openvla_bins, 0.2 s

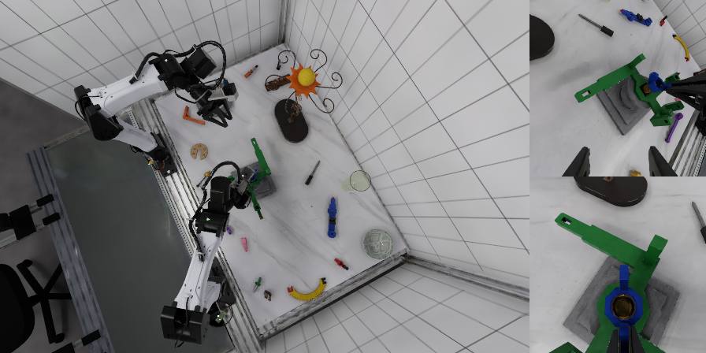R -68 22 828, 42 -45 79, 80 60 -9, 7. L -136 -199 782, 61 61 51, -23 75 -62, 46. Camera 976, 0 -17 -98

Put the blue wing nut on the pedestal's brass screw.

129 128 131 128 128 128 0 128 128 128 128 128 128 118
